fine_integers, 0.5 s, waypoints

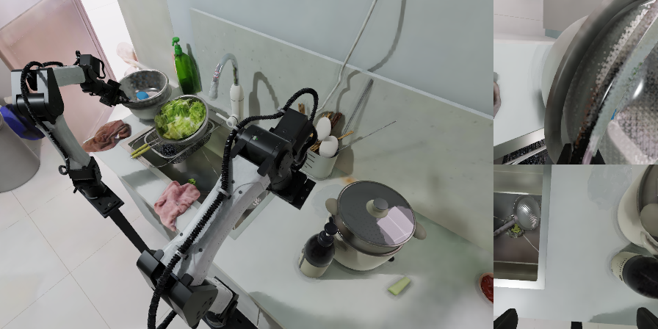R 274 -298 291, 41 3 -91, 5 -100 -1, 92. L 329 543 119, 59 5 -81, 80 11 59, 13. Camera -53 -462 812, 48 41 -77, 64 -77 -1
27445,-29840,29142,-30516,-765,-6577,9235,32858,54280,11948,17429,19766,6251,1313

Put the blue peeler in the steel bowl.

27435,-29840,29136,-30527,-763,-6604,9278,32801,54328,11058,17608,19974,6395,0
